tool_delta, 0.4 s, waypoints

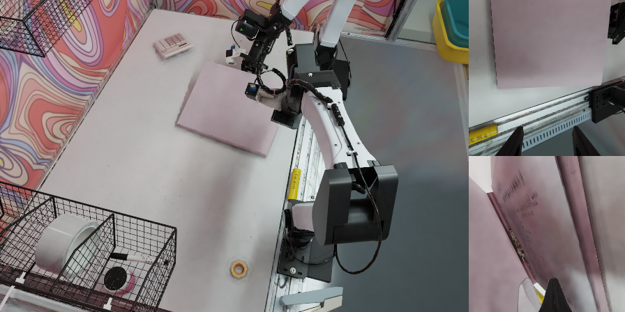R 30 767 738, -41 65 -63, 51 74 44, 0. L 125 635 511, -11 88 47, 35 -41 85, 49. Camera 810, 0 86 51, 100 0 0

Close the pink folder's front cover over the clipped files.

R521510490511502484500 L485491525516491504501
